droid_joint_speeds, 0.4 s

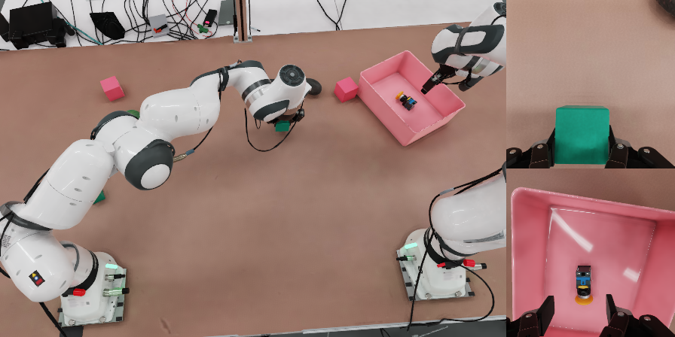R joints -4 6 -9 -133 13 144 123, 536 -628 158, 13 9 -99, -58 82 0, 60. L joints -51 60 -9 -61 22 126 -66, 494 -114 53, 23 0 -97, -1 -100 0, 51. Camera -216 18 1115, 45 -1 -89, -7 -100 -2

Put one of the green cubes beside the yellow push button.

[0.01, 0.01, -0.01, 0.01, -0.02, 0.00, 0.01, 0.32, -0.01, 0.10, 0.01, 0.04, 0.01, 0.06, -0.01, 0.88]
